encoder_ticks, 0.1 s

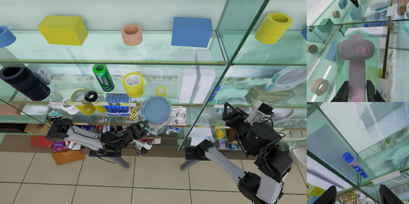R joints 36 26 86 -73 33 40, 105 -343 434, 98 5 -20, -6 -85 -52, 66. L joints -96 54 12 70 -34 111, 70 26 323, 48 -78 40, 28 -29 -91, 28. Camera -198 -26 971, 52 3 -86, 4 -100 -2
2460,2340,3030,1213,2427,2500,66,957,2660,2190,2849,1660,3312,28

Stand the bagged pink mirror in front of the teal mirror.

2591,2346,3048,1202,2448,2554,67,1091,2620,2223,2793,1890,3280,0
